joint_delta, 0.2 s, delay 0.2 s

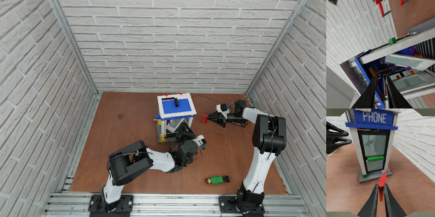R joints -8 123 83 -42 -77 -86, 428 -204 130, 18 96 -22, 98 -17 6, 11. L joints -65 112 56 49 -64 106, 327 -41 189, 100 -2 -5, -4 37 -93, 20. Camera -121 68 897, 62 0 -78, 1 -100 1

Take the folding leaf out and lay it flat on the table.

R499504501484476513489 L523525510520528507499
